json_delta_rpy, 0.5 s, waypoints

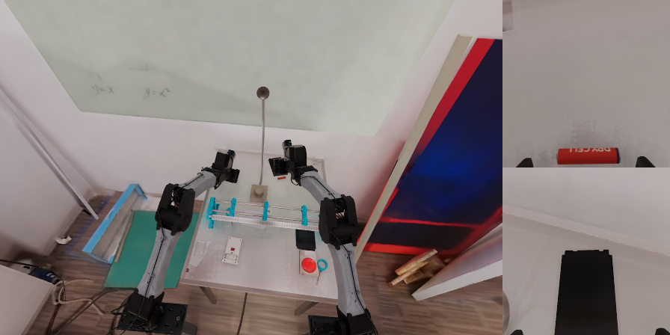R 648 -129 107, 77 21 -60, 27 -96 0, 86. L 626 133 23, 67 -19 -72, -27 -96 0, 69. Camera -64 -4 883, 65 3 -76, 7 -100 2

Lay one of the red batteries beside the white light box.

{"right": {"position": {"x": -50.3, "y": -8.7, "z": -21.4}, "rotation": {"roll": -1.9, "pitch": 6.9, "yaw": -0.2}, "grip": 0.72}, "left": {"position": {"x": 3.9, "y": -2.5, "z": -12.6}, "rotation": {"roll": -0.1, "pitch": -0.2, "yaw": 0.0}, "grip": 0.72}}
